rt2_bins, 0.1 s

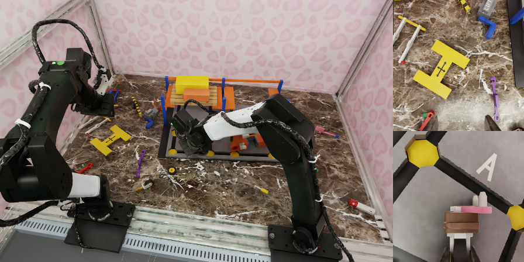R 301 60 37, 56 15 -82, 58 -77 26, 17. L 240 341 209, 43 -1 -90, -1 -100 0, 44. Camera -278 -32 746, 67 10 -74, 15 -99 0

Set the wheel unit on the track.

0 128 128 128 128 128 128 153 128 128 128 128 128 128 138
